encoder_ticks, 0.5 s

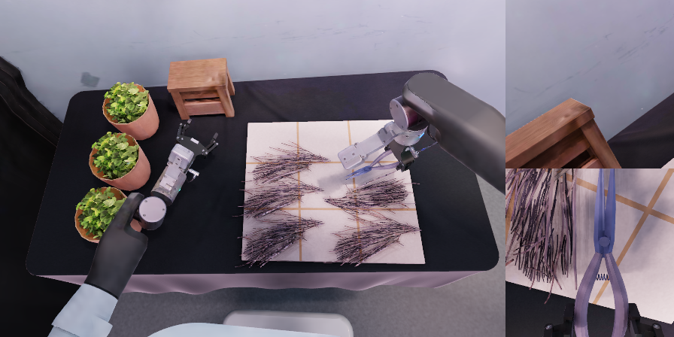R joints 84 36 -98 -70 -7 14 75, 524 -238 97, 10 -12 -99, 91 42 5, 48. L joints -12 35 26 -80 -14 -7 -1, 575 254 112, 95 -29 -14, -32 -87 -38, 70. Camera 137 9 866, 40 12 -91, 8 -99 -10
3003,2461,934,1255,1965,2203,2899,48,1910,2442,2349,1134,1893,1973,2040,70

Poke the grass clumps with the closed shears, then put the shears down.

3129,2539,763,966,1845,2262,2875,5,1910,2442,2349,1134,1893,1973,2040,70
